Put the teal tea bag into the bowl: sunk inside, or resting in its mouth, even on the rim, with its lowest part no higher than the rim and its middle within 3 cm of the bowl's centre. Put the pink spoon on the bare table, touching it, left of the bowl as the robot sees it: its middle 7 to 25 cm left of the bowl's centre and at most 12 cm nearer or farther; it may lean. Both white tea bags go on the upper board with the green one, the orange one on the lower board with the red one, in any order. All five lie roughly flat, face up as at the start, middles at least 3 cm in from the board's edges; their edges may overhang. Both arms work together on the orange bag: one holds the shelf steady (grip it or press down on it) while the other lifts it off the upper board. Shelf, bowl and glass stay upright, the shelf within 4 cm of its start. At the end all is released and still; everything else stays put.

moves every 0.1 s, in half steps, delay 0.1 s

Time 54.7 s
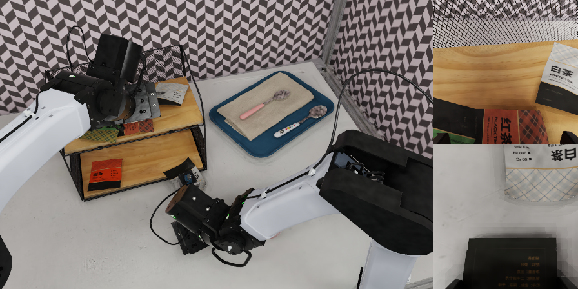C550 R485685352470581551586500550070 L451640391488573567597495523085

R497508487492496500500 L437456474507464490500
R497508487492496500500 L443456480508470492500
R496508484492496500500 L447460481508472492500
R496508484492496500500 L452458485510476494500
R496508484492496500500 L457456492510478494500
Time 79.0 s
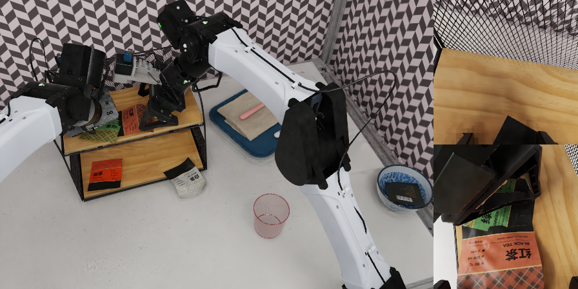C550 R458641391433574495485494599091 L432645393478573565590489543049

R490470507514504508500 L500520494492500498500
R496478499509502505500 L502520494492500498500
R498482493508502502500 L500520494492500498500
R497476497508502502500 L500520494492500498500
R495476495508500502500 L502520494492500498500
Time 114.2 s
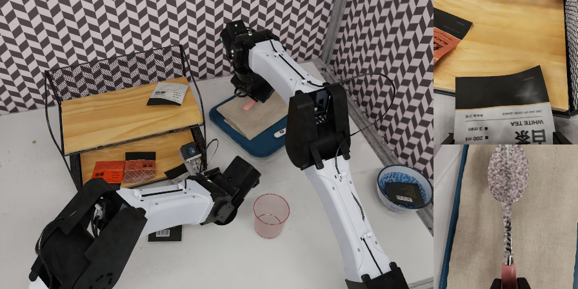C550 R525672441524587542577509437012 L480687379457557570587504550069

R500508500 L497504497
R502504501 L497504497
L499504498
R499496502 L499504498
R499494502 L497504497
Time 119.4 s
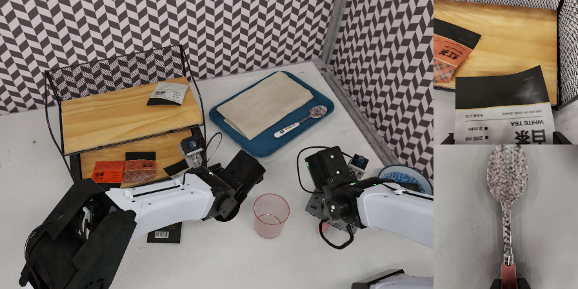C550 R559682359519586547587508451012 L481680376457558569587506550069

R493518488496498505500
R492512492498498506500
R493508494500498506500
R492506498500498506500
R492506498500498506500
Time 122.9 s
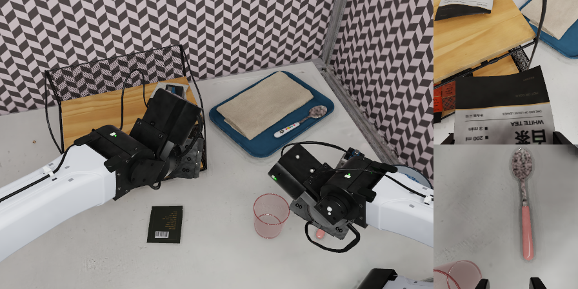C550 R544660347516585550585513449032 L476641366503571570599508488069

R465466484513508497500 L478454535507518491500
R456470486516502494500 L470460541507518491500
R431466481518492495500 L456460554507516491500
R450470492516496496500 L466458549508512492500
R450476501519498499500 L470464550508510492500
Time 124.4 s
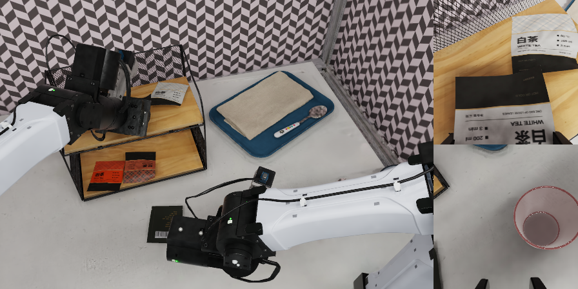C550 R508660340509573568594515471032 L454641389509571569598505482069

R400512518530482496500 L508508538510500494500
R395508519530482496500 L503510526505500495500
R396506517533480495500 L500510515503500497500
R396508515533480495500 L501508513
R397512513531480492500 L501508513
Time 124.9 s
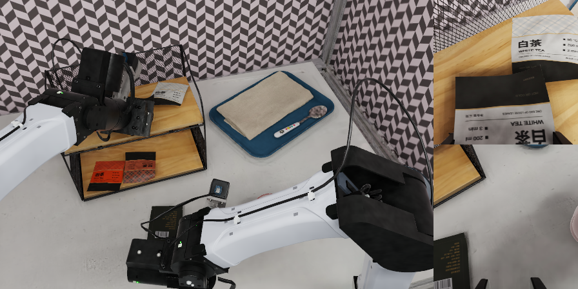C550 R491666341506564577598512482032 L455644391509571570598505482069

R403510514531482492500 L501504513
R424502512526486495500 L501504513
R436500507522488496500 L501504513
R445500505520488495500 L501504513
R445504503518490495500 L501504511
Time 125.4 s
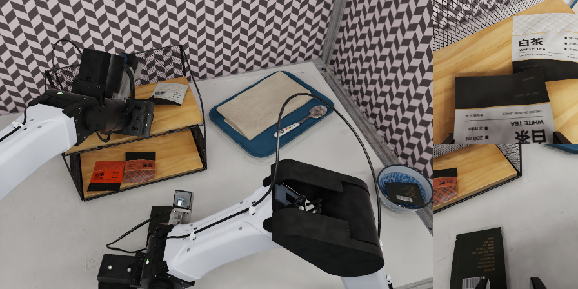C550 R478671343502555583599509492032 L455645391509571570598505482069

R452506501516490494500 L502502509
R458504501516492496500 L503498505
R463500500516494496500
R469500500514494496500
R471504498512496495500
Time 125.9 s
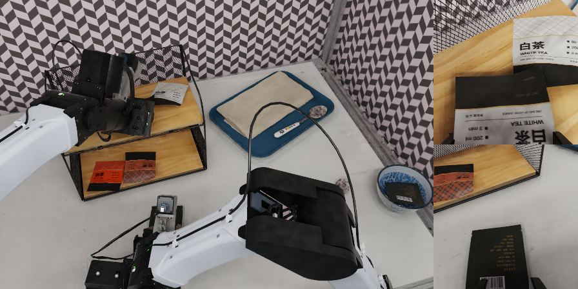C550 R472674344500552586600506496032 L455646393510570570598504481069

R476506497510496494500
R476508497510496494500
R482502497510496494500
R486498498509496496500
R486494498509498498500
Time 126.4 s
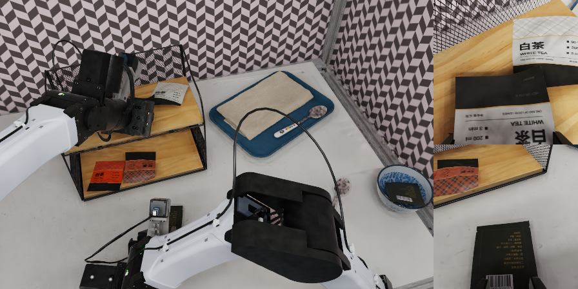C550 R469676344501551586600503498032 L455645393510570570598504481069

R487494496509498498500
R487494496509498498500
R488494497509498498500
R492496498509498498500
R498496499506500500500
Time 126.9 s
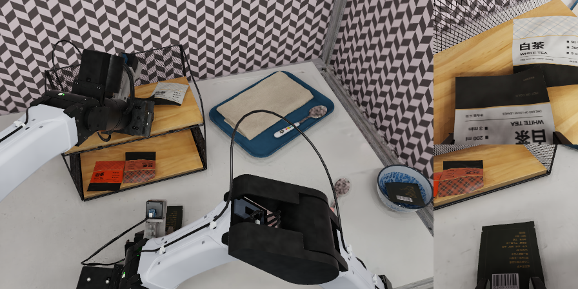C550 R468676343500549587600503499032 L455645393510570570598504481069

hold
hold
hold
hold
hold
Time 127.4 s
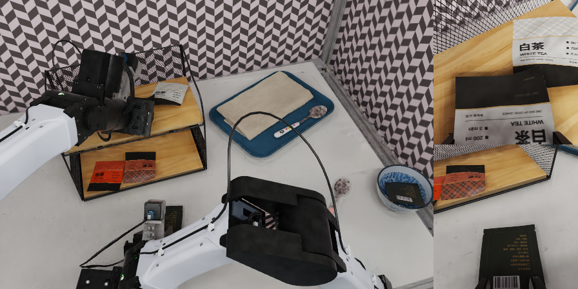C550 R468675343500547588600502499032 L455645393510570570598504481069

hold
hold
hold
R493510502499498502540 L501502498500500500519
R486518506499496504540 L501502498500500500519
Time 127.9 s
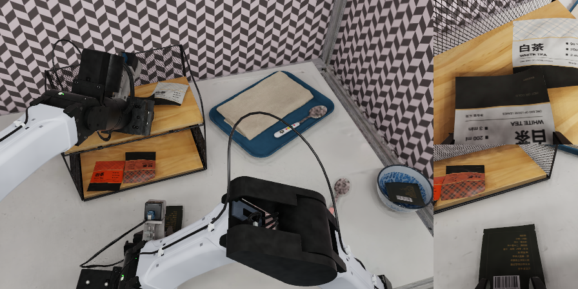C550 R468675343500547588600503499041 L455645393510570571598504481072

R488524507499496504540 L506476516514500496512
R493528510499496502521 L511452534525500492500
R501526511498498499512 L512446539527500491500
R503528513 L509450527521500493500
R501530513 L504458514514500496500
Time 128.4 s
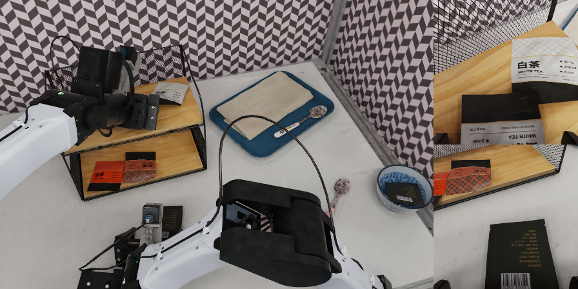C550 R465678343497547588600505501091 L456641396512565575598503482086

R503534518 L500444500506500500500
R505538520 L499426489
R513538522499500496500 L501404480518506501500
R519536520498500493500 L504402470531510502500
R519528516498500493500 L503422466528510504500
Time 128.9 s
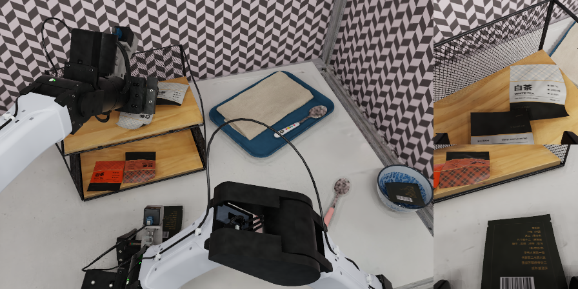C550 R466683345497547588600504501091 L456631397513560579598503482086

R513518512 L500438454526510505500
R508514508 L503458445521512506500
R508514508 L503480437514512508500
R509514507 L503478443513510506500
R510514507 L504472462513508504500
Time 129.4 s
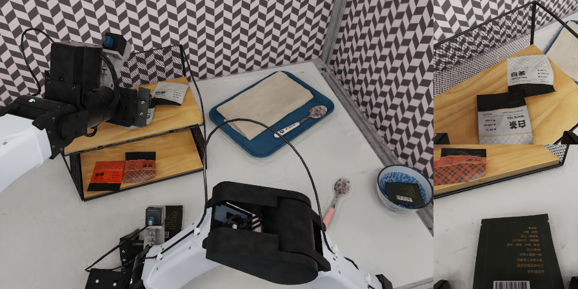C550 R466684346498546589600502501091 L455627387515555582597508477087

R509514507 L503478468512506503500
R507514504 L502484471508504502500
R506512502494502500500 L502490471506504502500
R503512497494500500500 L501488473506504502500
R503512497494500500500 L501488473506504502500
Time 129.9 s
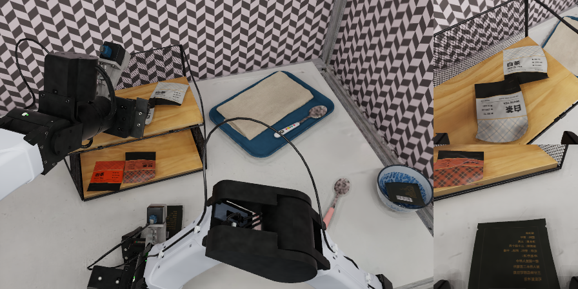C550 R467684348499545589600501501091 L454628383516554583596509475087

R503512497494500500500 L501486473506504502500
R503512497494500500500 L503486474
R503510497 L503486476504504501500
R503510497 L503484482
R503510497 L502484486
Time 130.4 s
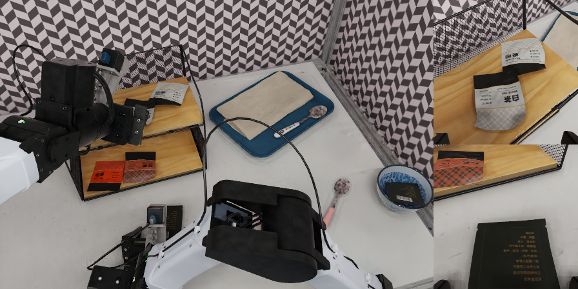C550 R467684348499545589600501501091 L454628380516555582596510474087

R503510497 L502486486
R503510497 L502486486
R503510497 L501486488
R503510497 L501486488
R503510497 L502492492
R503510497
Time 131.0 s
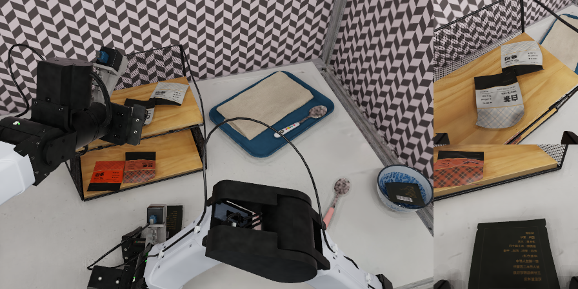C550 R467684348499545589600501501091 L454626378517553583596510474087

R503510497 L502504501
R503510497 L499504502
R503510497 L501502502
R503510497
R503510497
R503510497
R503510497
R503510497496500501495
R503510497496500501495
R501510496494500500495
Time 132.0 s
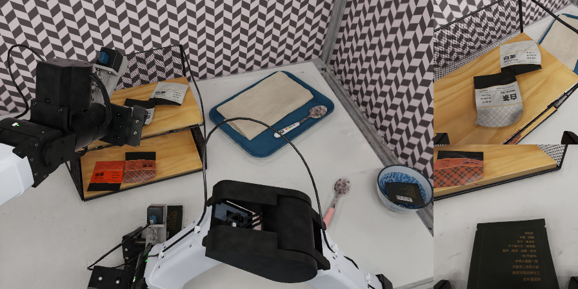C550 R468684348499545590600501501089 L454626378517553583596511473087

R499508498493500502495
R499508498493500502495
R497508497495500503495
R495508496495500503495
R495508496495500503495
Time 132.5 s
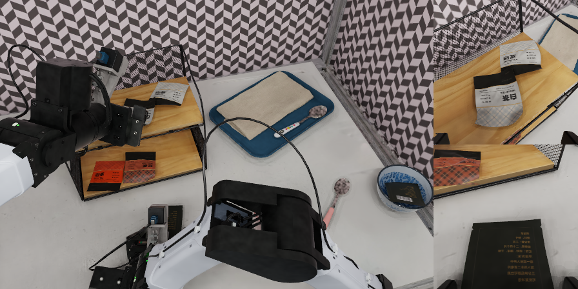C550 R468685348500545590600499501080 L454626378517553583596511473087

R493508496495500503495
R493508496495500505495
R493508496495500503495
R491508493495498503495
R491508493495498503495
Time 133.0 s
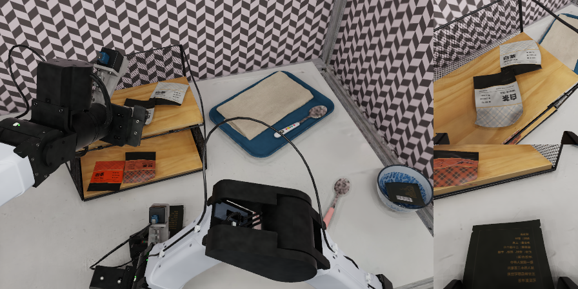C550 R469685348500544590600499500072 L454626378517553583596511473087

R491508493495498503495
R491508493495498503495
R491508493495498503495
R491508493495498503495
R491508493495498503509
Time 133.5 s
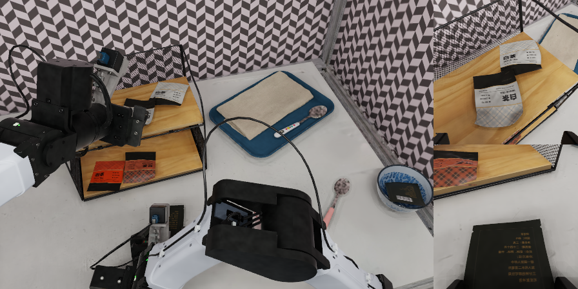C550 R469685348501544590600499500069 L454627378517554583596511473087

R491508493495498503500
R491508493495498503500
R491508493495498503500
R491508493495498503500
R491508493495498503500
R491508493495498503500
R491508493495498503500
R491508493495498503500
R491508493495498503500
R491508493495498503500
R491508493495498503500
R491508493495498503500
R491508493495498503500
R491508493495498503500
R483500495495498509500
R476492496494498513500
R481476495495498511500
R485458494494498507500
R489446495495498505500
R490434493497498503500
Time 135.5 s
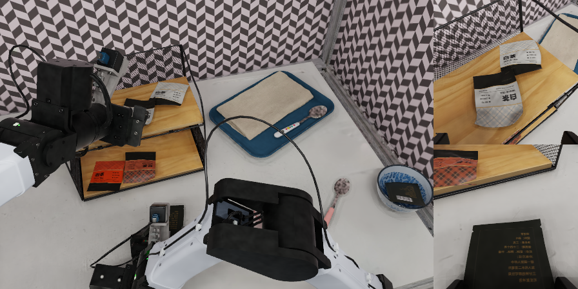C550 R469685348500547588600500500069 L454627378517554583596511473087

R489436495
R490438497506498500500
R489440501510498501500
R487440503512498503500
R487440503513498504500
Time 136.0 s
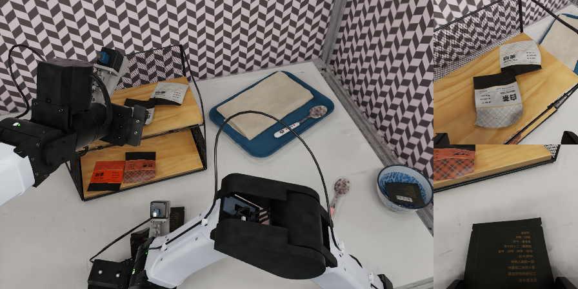C550 R469684347501552585600500500069 L454626378517553583596511473087

R487440503513498504500
R486444504513498504500
R488452507513500506500
R492468506512500501500
R499484504511500499500
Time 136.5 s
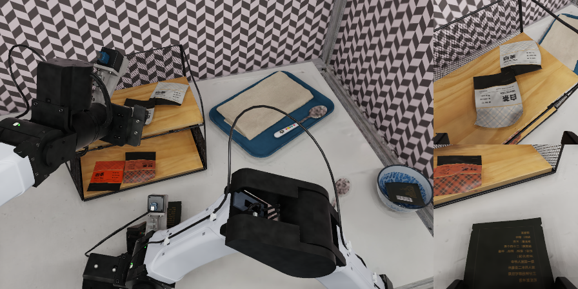C550 R468678347499551586600502500069 L454626378517553583596511473087

R501494502507500498500
hold
hold
R501504498
R501506498
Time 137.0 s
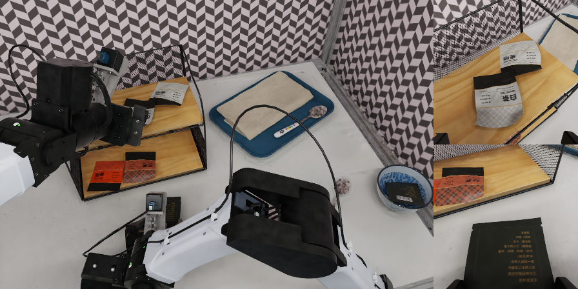C550 R468676348500548588600501499069 L454626378517553583596511473087

R501506498
R501506498
R500506500
R500506500
R500506500
R500506494485500508500 L502484501515508504505
R497504487472500517500 L506466502529516508505
R498492485461502529500 L505466491538522513500
R500472485456504538500 L500462477539526515500
R499460487455506542500 L498456464545530519500
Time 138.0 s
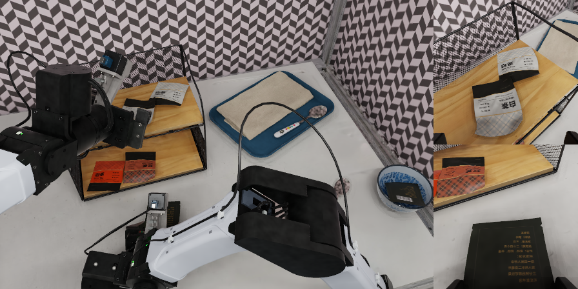C550 R467676346496555583600507500069 L455626378521546586593517468091

R503460490456506540500 L494452461549532520500
R503468490454504539500 L490462454550534522500
R502472486454502537500 L491470452549536524500
R498470485456500540500 L492474448549536526500
R494466484457498542500 L494474448549536526500
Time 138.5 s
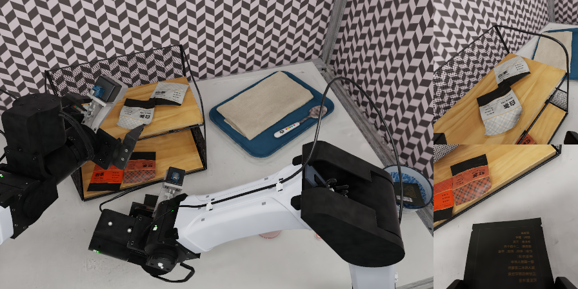C550 R468665346483570569595531492069 L454623371533529590583536458091

R492464483457494544500 L496474447549536526500
R488458484458494548500 L498478446549536526500
R486454484459492551500 L501482444549536526500
R483452481460490553500 L501486444549536526500
R481450480462486554500 L503488445549536526500
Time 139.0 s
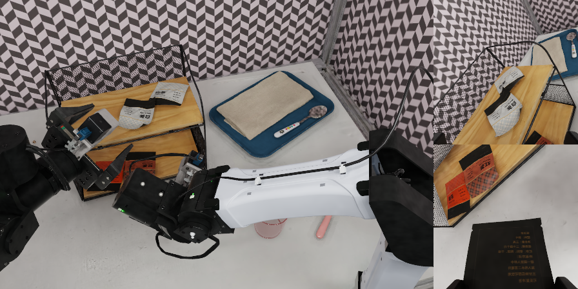C550 R470657345465577553585551483069 L452622364548513587568558455091

R478446481464484556500 L505490443549536526500
R478440481466480557500 L507492444547538525500
R477436479469478560500 L508496442547538525500
R477432479471476560500 L510500443547536525500
R479428478475474561500 L512506443544536527500
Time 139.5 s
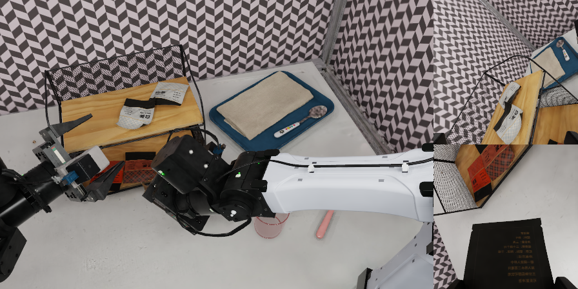C550 R472649344441572537569569476069 L451622357563499577550577460091

R479426480477472562500 L513512446544536527500
R481424480481470561500 L510520449543534526500
R481422480485466560500 L510530449538534527500
R483420479489464561500 L510534449536534527500
R486416477493460562500 L510532451536534527500
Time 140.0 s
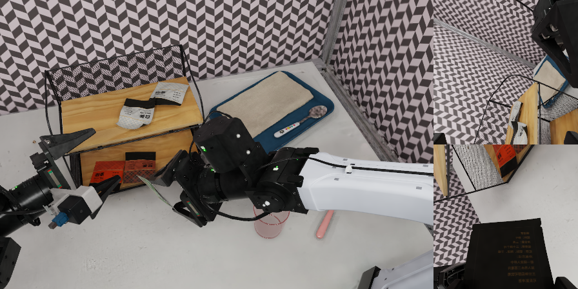C550 R473641344420556522549582471069 L453623350578491562531592475091

R489412474497458563500 L508536450534534526500
R491408473501454565500 L507540452528532525500
R496406470505452564500 L504542455525530522500
R501410467510450561500 L501540467515522514500
R506416464515446558500 L497538481504514509500
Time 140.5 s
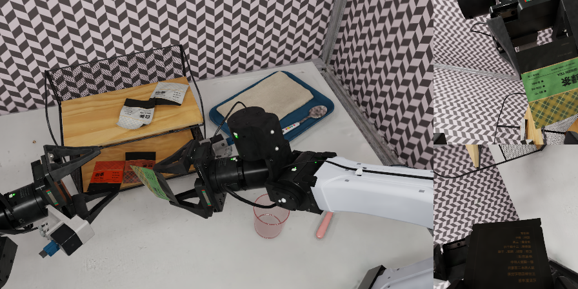C550 R474634344405531505529592472069 L454626344589491545514599491091

R510426465518444555500 L498528485498506506500
R513436466521444551500 L497522489495504503500
R514450471519448543500 L496520491492502500500
R516456473518452538500 L496520491490500499500
R515470477515464527500 L496520493490500499500
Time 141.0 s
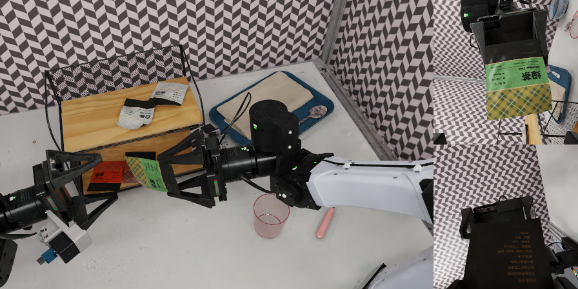C550 R475627343402507484511597480069 L454627343591492541511599496091

R512480480512474518500 L496520493490500499500
R511488482507482510500 L496518493490500499500
R510498488504486507500 L497514495492500500500
R507506496501490504500 L499508496494500500500
R507510498499492502500
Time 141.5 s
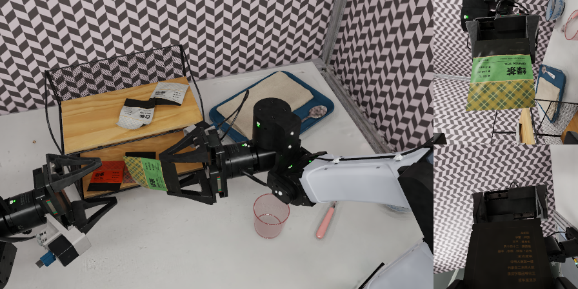C550 R476626343403501475506598482069 L453630342591493541511599492091

R507506496501492502500
R508500492503492503500 L501496498
R508500492503492503500 L501496498
R508500492503490503500
R508498492503490503500
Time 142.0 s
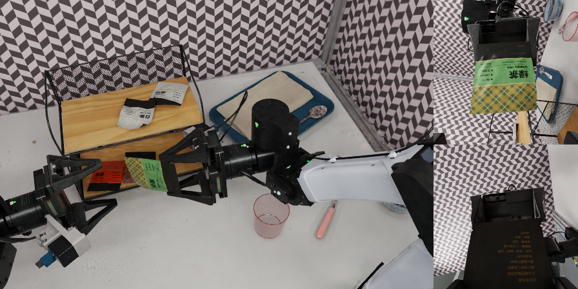C550 R475627343403502476507598480069 L453630342591494541511599490091

R508498492503490503500
R507498491503492503500
R504496493505494504500
R504496495505496504500
hold
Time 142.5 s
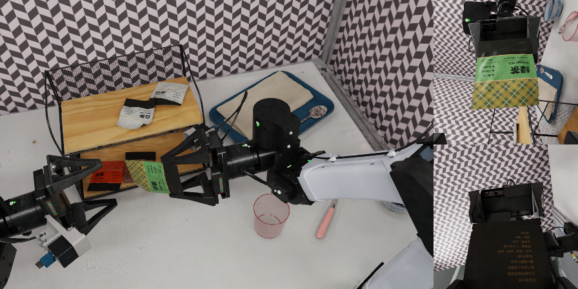C550 R476628342404502472507598480069 L453630342591494541511599491091

hold
hold
hold
hold
L515496513498500499500
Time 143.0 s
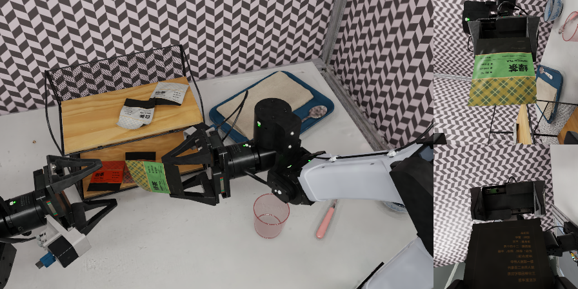C550 R477627342404501471506598482069 L453630342591494541511599491091

L529494523496500499500
L542492528494502498500
L545492533490502497500
L538498534488502497500
L532500528488500499500
L527502524490498499500
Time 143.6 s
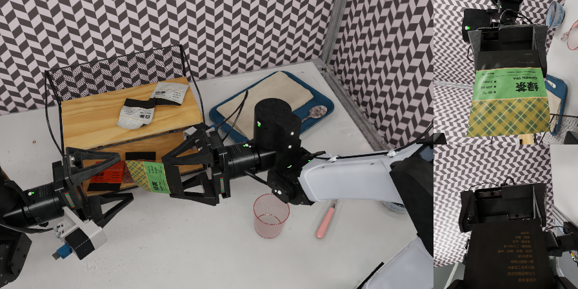C550 R477627342404501471506598482069 L461628344593494537510599490091

L524502519490498499500
L517502519492498500500
L516502517492498498500
L517502515494500498500
L520502510
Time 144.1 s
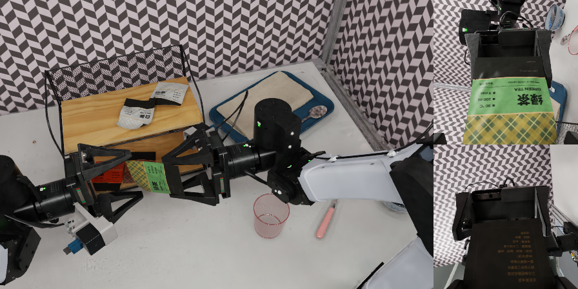C550 R477627342404501471506598482069 L465628344593495536510599488091

L518500509
L511496511
L506498514
L504498514
L504498514
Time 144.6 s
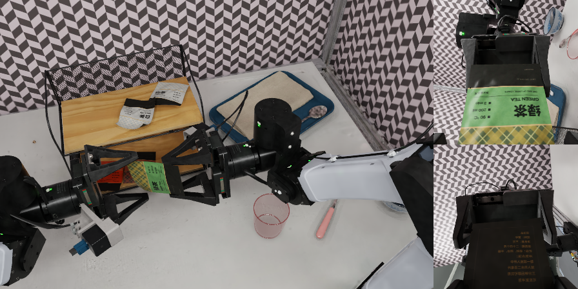C550 R477627342404501471506598482069 L467629344593495535510599487091

L503498513
L503498511
L502498507
hold
hold
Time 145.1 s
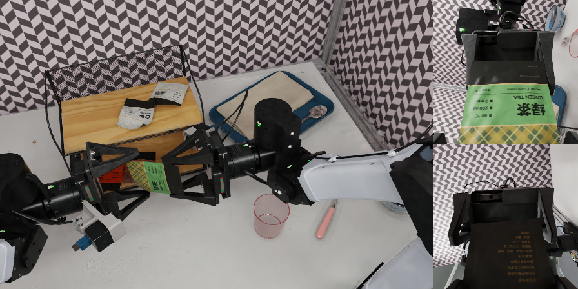C550 R477627342404501471506598482069 L468629346593495536511598486091

hold
hold
L500502500500502500495
L501506498500502500495
L501506498500502500495
L499502498502500501495
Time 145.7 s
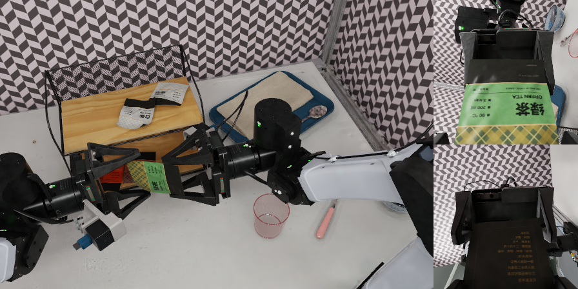C550 R477627342404501471506598482069 L468629346593495536511598485086

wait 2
L499500496
L499500496
L499500496
L499500496
L499500496
L499500496
L499502496
hold
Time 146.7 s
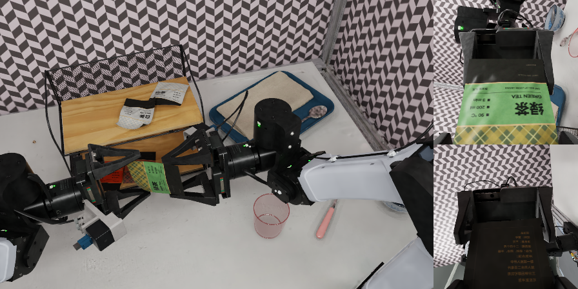C550 R477627342404501471506598482069 L468629346593495536511598485082

hold
hold
hold
hold
hold
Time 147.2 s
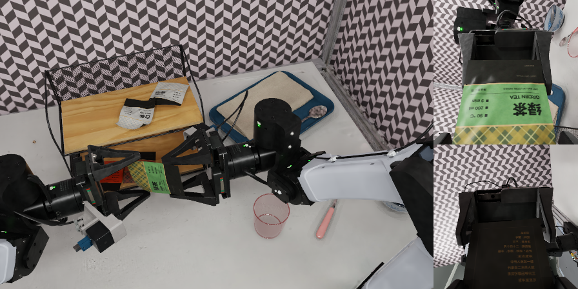C550 R477627342404501471506598482069 L468630346593495536511598486082

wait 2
L500500500498500499495
L500500500500500500495
L500500500500500500495
L500500500498500499495
L500500500500500500495
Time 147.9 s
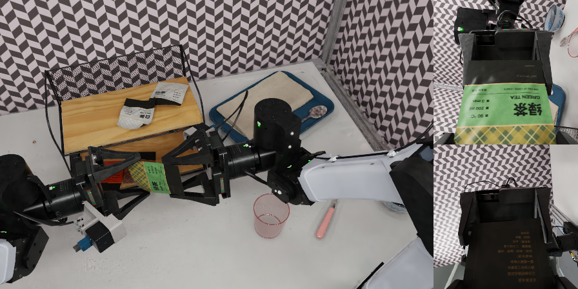C550 R477627342404501471506598482069 L468629346593495536511598486076

L500500500500500500495
L500500500498500499495
L500500500498500499495
L502500501498500499495
L502500501498502499495
